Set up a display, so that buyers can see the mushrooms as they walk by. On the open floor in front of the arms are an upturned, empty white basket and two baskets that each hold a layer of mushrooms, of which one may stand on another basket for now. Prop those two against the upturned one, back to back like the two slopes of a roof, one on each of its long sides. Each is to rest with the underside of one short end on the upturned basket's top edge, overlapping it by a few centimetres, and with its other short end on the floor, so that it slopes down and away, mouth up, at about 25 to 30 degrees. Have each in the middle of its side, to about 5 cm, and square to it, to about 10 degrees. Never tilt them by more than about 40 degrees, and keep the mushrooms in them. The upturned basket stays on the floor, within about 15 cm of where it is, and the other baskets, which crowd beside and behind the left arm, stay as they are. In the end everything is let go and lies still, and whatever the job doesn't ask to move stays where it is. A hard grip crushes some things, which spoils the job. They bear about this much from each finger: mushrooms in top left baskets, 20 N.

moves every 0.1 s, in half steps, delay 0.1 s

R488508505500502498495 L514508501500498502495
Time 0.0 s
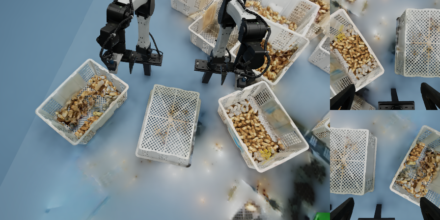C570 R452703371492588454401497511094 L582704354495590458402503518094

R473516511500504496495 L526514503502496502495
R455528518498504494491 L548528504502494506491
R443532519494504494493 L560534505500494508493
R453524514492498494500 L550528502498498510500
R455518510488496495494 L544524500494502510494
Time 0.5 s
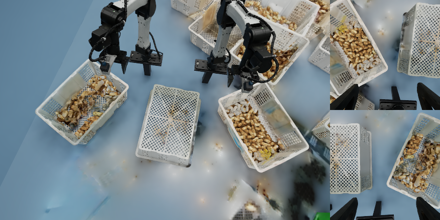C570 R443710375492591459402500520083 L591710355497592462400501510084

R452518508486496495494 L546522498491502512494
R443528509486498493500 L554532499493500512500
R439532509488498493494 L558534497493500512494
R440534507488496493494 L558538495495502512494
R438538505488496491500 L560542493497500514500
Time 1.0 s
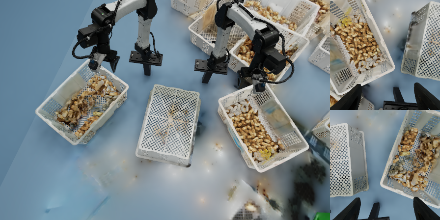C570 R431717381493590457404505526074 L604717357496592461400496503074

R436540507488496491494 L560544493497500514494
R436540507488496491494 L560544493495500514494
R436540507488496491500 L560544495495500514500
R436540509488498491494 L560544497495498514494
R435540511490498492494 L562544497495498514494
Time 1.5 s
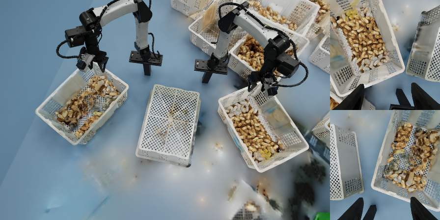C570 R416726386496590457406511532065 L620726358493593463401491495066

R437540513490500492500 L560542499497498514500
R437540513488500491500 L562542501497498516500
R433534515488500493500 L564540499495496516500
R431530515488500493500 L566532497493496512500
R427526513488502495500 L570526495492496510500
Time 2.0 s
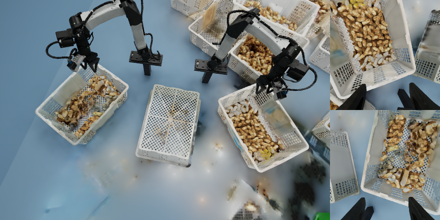C570 R403737393500590457409518538061 L634738360488593466402483487062

R425524512486502497500 L570524493492496510500
R427524513486502497500 L570526495491494512500
R425526512486502495500 L570530497491494512500
R425528512488504495500 L568530497491494512500
R427530513488504493500 L568530497493494512500
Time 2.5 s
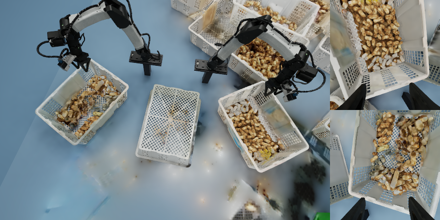C570 R389746398502589455413523543061 L649746361486593466404479480062

R431532515488504493500 L568532495493494512500
R429534515488504493500 L566534497493492514500
R433536515488504491500 L564538499493492514500
R433538513488504491500 L562540499495492516500
R439542513488504489500 L558544499495492516500
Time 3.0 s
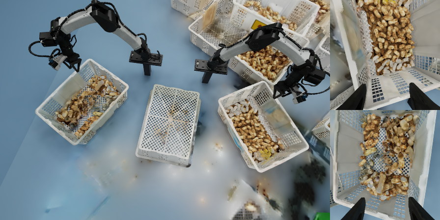C570 R373755404501589454416526548061 L666755362486593465407476473062

R445544513489506487500 L554544499495492518500
R455544512489506483500 L540546502497492522500
R468542508489504481500 L532542504497492522500
R482536503489504481500 L516536505497494522500
R494530502489502481500 L506528504497494522500
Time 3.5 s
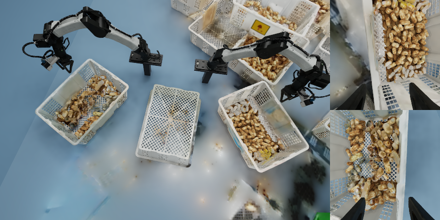C570 R358765408500588453419528552061 L680765361487592464409474468062

R500522500489502481500 L500522504497494522500
R506512496491502484500 L492514502497496522500
R512512497491502484500 L486514503497496522500
R514512497491502484500 L484514505497494522500
R510514496491502484500 L484514505497494522500
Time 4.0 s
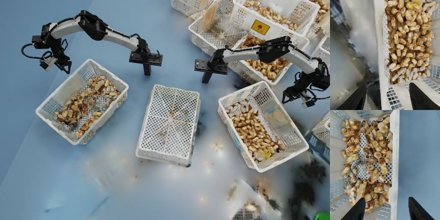C570 R354769409501588452420530553061 L685769361485592464410473467062

R510518496491502484500 L488516505497494522500
R512520497491502482500 L488516503497494522500
R512518497491502482500 L486516503497494522500
R514514497491502484500 L482514505497494522500
R520508497491502484500 L478508505497494520500
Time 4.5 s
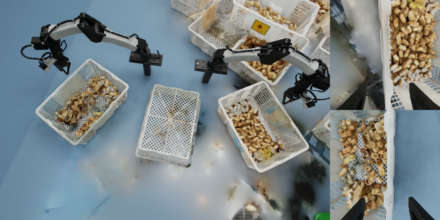C570 R352772409501588452421530553061 L687772361485592464410472466062

R522504495491502484500 L476504505497494520500
R522502493491502486500 L476502505497494520500
R522502493491502486500 L476502505497496520500
R522502493491502486500 L476502505497496518500
R520504495491502486500 L478504505497496516500
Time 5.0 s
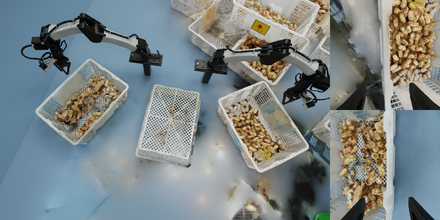C570 R352772409502587451422532553061 L687772361483591463411470465062

R516504497495502488500 L482502503499498514500
R510502498496500494500 L486504501500498510500
R504498498 L490504502
R500496498 L496500502
hold
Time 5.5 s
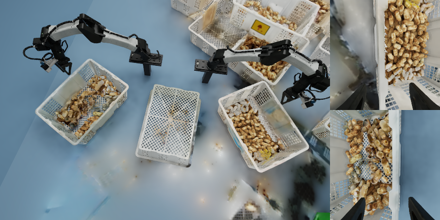C570 R355773409507585448424539553061 L684773362478590462414463464062

hold
hold
hold
hold
L502494500
L504494500
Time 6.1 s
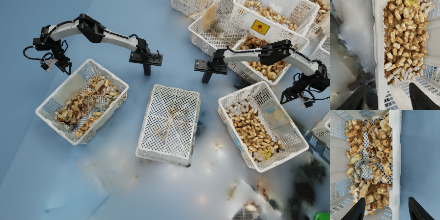C570 R355773409507585448424539553061 L683774362476590462415462464062

L504494498
L504492498
L504494498
R496510496 L502506494
R494524490 L500518490
R493550478 L497542478
R489576469 L500558464498502492500
R493574472 L504544466498502492500
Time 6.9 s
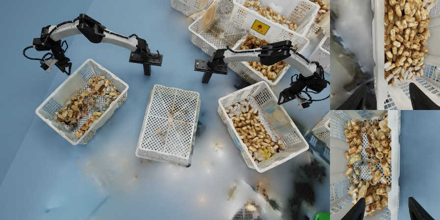C570 R354775409506585448424538553061 L681779363474589463416460462062

R494586462 L504550456496502490500
R494592456502502500500 L500564452496502490500
R494578464 L496564460498502494500
R496578464 L498562460498502494500
R496576466 L500566460498502494500
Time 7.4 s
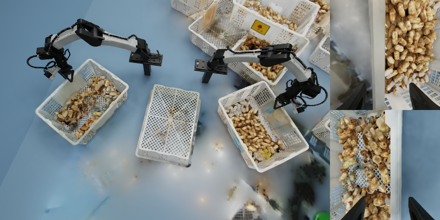C570 R354786402507585448424538553061 L680786358476590463415462463062

R495570472 L494572466
R499566474 L489572469
R501552482500502500460 L493556476500502500460
R501538488500502500460 L497542482500502500460
R500532492502502500460 L497534486500502500460
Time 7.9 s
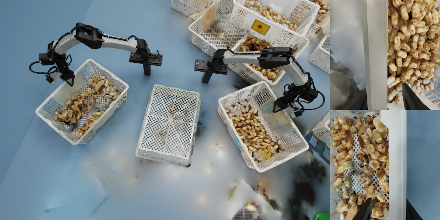C570 R353793399506585448424537553032 L680792355479590462414464463032

R504528492500500498478 L491532486500502502478
R513524487496500494489 L481528481498502506490
R513524487496500494489 L483528481500502506490
R513524487498500494489 L483528481500502506490
R523498483496500494490 L475510481498500506490
R533472478496502496490 L469490479
R542446466494502498490 L459470472496500504490
R550420456494502498490 L452450466496498504490
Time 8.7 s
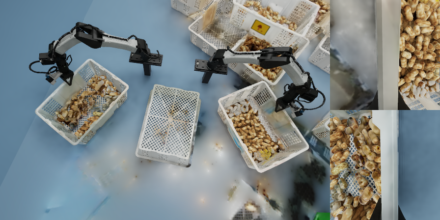C570 R352793399502586449424534555012 L682793355482591462413467463011

R559384443492504500490 L436420457496496504490
R565348429490504502490 L426390446494494504490
R551354432488502503490 L440392447492496504490
R531366439484502503490 L460400450490498502490
R539350446482512499490 L456384452486490505490
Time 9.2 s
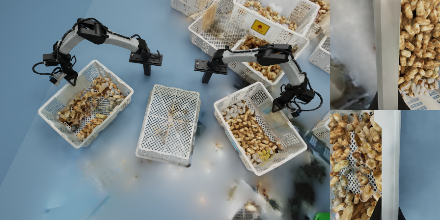C570 R361788395501589454423530557012 L674789353484592466414470460011

R532358461480516497490 L462388464484488507490
R528358465480516497490 L468390466484490507490
R540332456482520499490 L458366456482488507490
R536342460478518497490 L462372456480488507490
R532348461476518497490 L464376458480488507490
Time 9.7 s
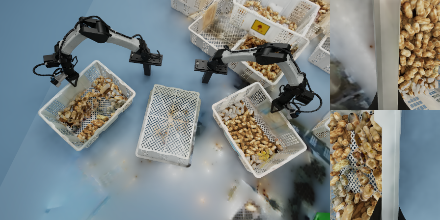C570 R365784393499591458425527561012 L670786352485594469415472456011

R518362463472512499490 L474386459476492507490
R538348464476524495490 L458372462479482511490
R538350466476524495490 L460374462479484511490
R532352465476522497490 L464376462480484509490
R518360465472514499490 L476384461476490507490
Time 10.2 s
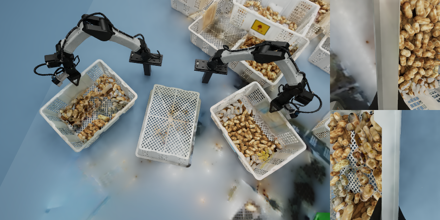C570 R370779393498593463430525566012 L666782351486595472418473450011

R536348464476524497490 L462370462480482507490
R536350464474522497490 L464372464478482507490
R534352466474522497490 L468374464478484507490
R522362467472516499490 L480384465474488507490
R538356466472526495490 L466370464476480509490
